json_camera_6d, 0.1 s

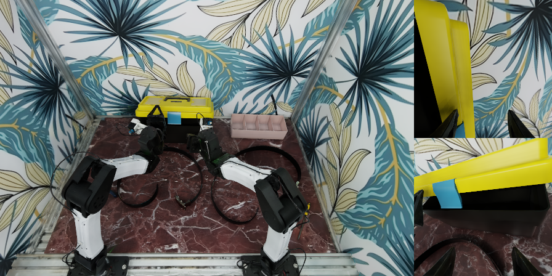R -49 -6 907, -38 -42 82, 90 3 43, 64. L -208 -110 900, -6 -85 52, 3 -52 -85, 57. Camera 894, 2 -62 -79
{"right": {"position": [-0.049, -0.006, 0.907], "rotation": [0.211, -0.906, -0.366, 0.900, 0.034, 0.434], "gripper": 0.064}, "left": {"position": [-0.208, -0.110, 0.900], "rotation": [-0.998, 0.037, -0.058, 0.030, -0.523, -0.852], "gripper": 0.057}}

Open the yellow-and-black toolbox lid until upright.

{"right": {"position": [-0.049, -0.006, 0.907], "rotation": [0.212, -0.906, -0.367, 0.901, 0.035, 0.433], "gripper": 0.064}, "left": {"position": [-0.208, -0.105, 0.908], "rotation": [-0.997, 0.034, -0.064, 0.035, -0.547, -0.836], "gripper": 0.057}}
